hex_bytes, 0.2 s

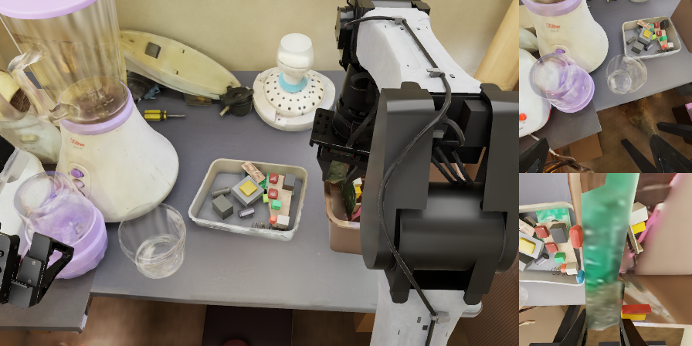R 111 532 416, -11 99 -5, 97 9 -21, 29. L -254 450 259, 23 76 60, 94 -2 -33, 94. Camera 665, 0 78 62, 100 0 0

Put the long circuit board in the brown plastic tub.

80A8F085E7E67E0802BB7800800800800800800000
